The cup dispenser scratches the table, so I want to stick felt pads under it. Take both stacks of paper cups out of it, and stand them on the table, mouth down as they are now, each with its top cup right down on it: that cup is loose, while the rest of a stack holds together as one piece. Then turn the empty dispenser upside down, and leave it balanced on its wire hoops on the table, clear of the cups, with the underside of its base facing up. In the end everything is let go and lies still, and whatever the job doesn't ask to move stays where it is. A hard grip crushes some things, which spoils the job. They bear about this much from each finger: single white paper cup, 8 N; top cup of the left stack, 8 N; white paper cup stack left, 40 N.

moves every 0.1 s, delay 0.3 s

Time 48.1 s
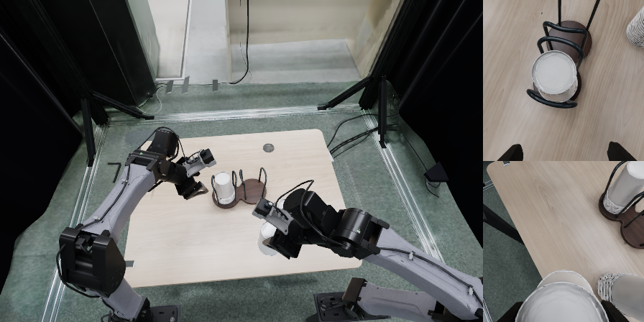C556 R518679311442578525542502591059 L468696362552582523540501408069

R507508499 L511495496498506499500
R507508499 L508496491497504499500
R507509499 L507497490496504499500
R507508499 L507497491497503499500
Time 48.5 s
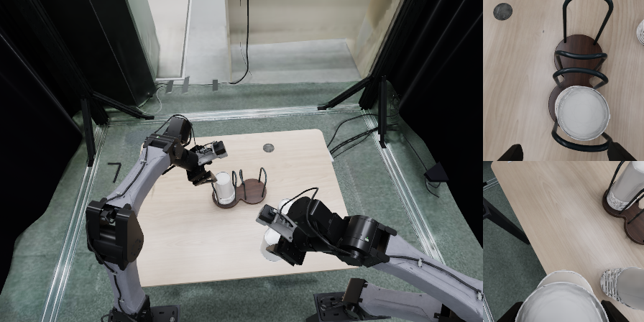C556 R519679308442577525541502591059 L474699372554582520527505404069

R507508500 L507497491497503499500
R506506500 L507498493497503499500
R505502501 L504498495498502499500
R504500501 L502499497
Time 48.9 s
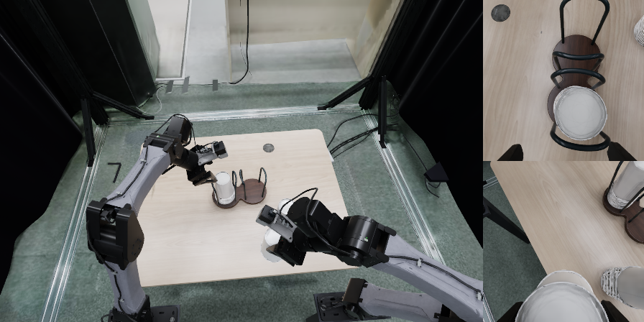C556 R519680308443578525541502591059 L475699371555582518526504403069

R502500501 L500501498
hold
hold
hold
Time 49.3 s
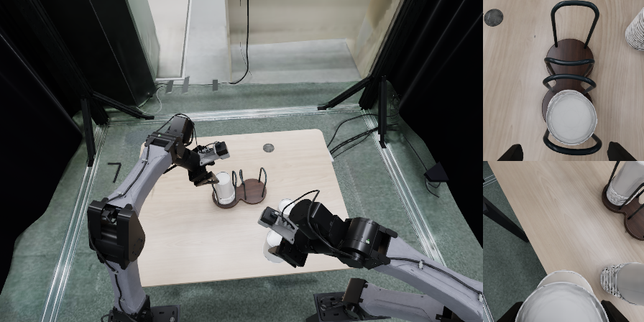C556 R521681307443578526542501591059 L476698370556581516523502403069

hold
L503506504502498500500
L507510508503497499500
L511520506503497500500
L514525508503497499500
L514525508503497500500
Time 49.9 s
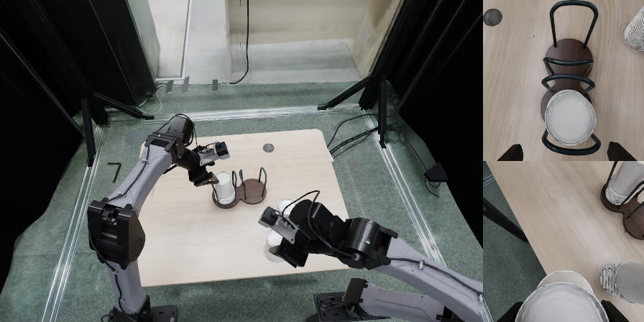C556 R521681308443578526543501590059 L477699370556581515523502403069

L513524510503497500500
L509520509502497500500
L505518507501497501500
L501512506501497501500
